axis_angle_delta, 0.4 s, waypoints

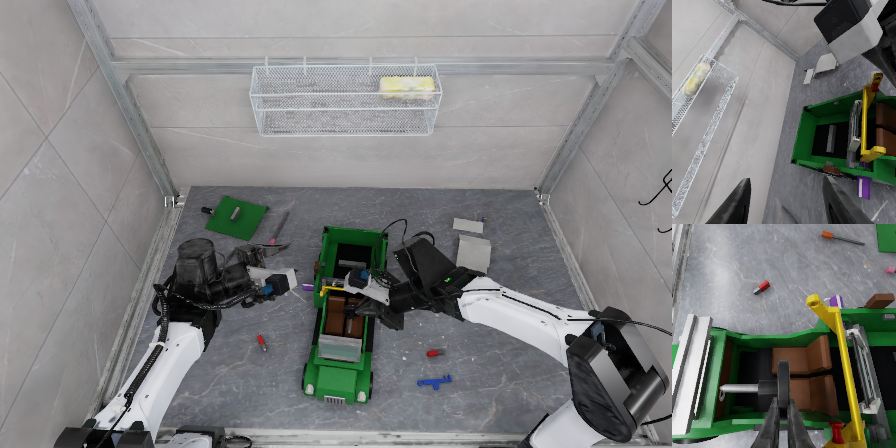R 271 14 143, 10 73 -68, 99 -15 -1, 7. L 322 161 256, 55 -80 -23, -59 -18 -79, 54. Camera -111 65 899, 63 0 -78, 0 -100 0

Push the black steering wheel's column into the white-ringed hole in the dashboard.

right position: -0.7 -0.4 -0.9; rotation: -0.77 0.49 0.41 2.0; gripper: 0.0
left position: 0.4 3.5 -2.2; rotation: 0.03 0.82 0.57 22.0; gripper: 5.5
